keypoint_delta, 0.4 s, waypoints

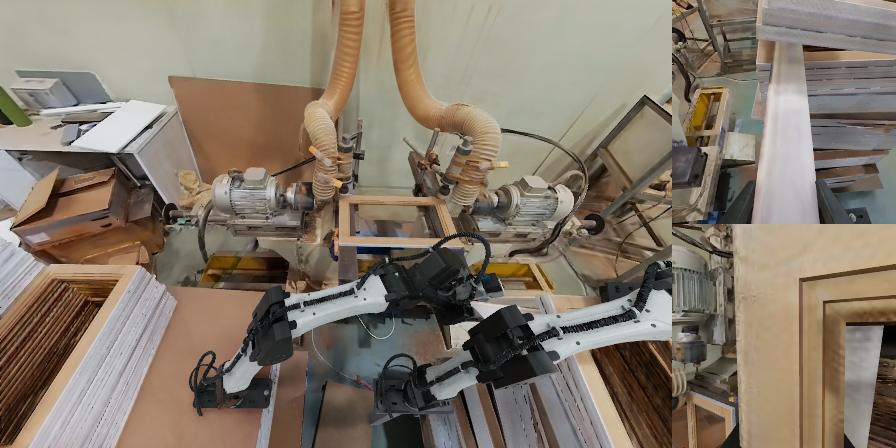R 606 512 233, 41 78 47, -3 53 -85, 39. L 342 562 242, 89 45 -9, -10 -1 -99, 40. Camera 849, 2 75 66, 100 -3 0

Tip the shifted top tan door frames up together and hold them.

R500502501499520467501479533 L506513478501500529494500449
